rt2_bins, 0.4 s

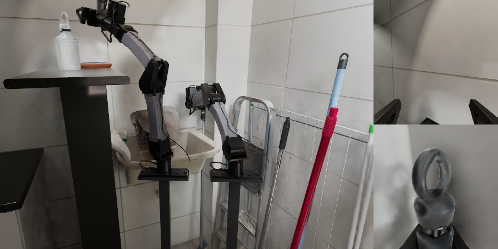R 649 -32 183, 86 -49 -15, -49 -87 5, 31. L 228 509 670, 50 78 37, 85 -53 -1, 91. Camera -948 10 476, 96 4 -26, 5 -100 0

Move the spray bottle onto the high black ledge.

0 134 130 127 126 129 128 255 128 128 128 128 128 128 0
